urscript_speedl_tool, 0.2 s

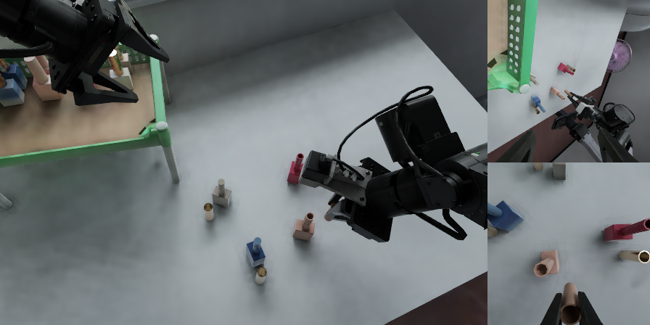R 157 546 233, -43 88 19, 32 -5 95, 17. L -113 355 326, 67 73 13, 65 -66 39, 63. Camera 627, 3 87 50, 100 -3 0

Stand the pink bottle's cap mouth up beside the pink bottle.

speedl(in_tool([-0.044, -0.037, 0.058, 0.13, -0.12, 0.00]), a=5) # right
rq_move(255) # right
speedl(in_tool([0.031, -0.098, -0.090, 0.13, 0.34, 0.14]), a=5) # left
rq_move(77) # left
